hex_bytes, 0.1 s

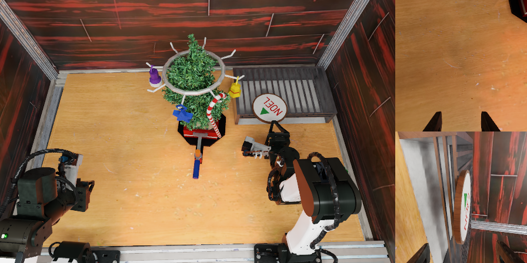R 247 827 427, 0 20 98, 1 -98 20, 67. L -324 716 209, 10 76 64, 99 0 -16, 36. Camera 924, -1 89 46, 100 2 0

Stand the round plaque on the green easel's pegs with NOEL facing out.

8007FD8088008008003E78008008008008008009AE
